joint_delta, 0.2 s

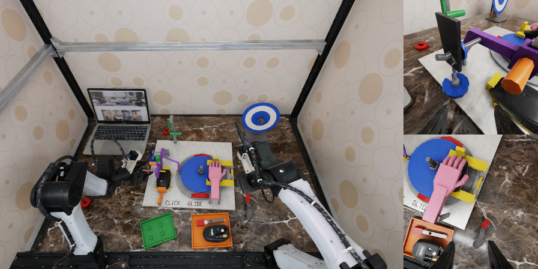R joints 22 62 60 -61 0 3, 232 -213 188, 40 17 -90, 32 -95 -3, 42. L joints 2 108 32 42 48 23, 377 191 45, 58 -73 -37, -77 -64 6, 60. Camera -135 -54 879, 65 0 -76, -1 -100 0

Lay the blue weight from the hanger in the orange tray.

R501493508524506465500 L510500511525491497501
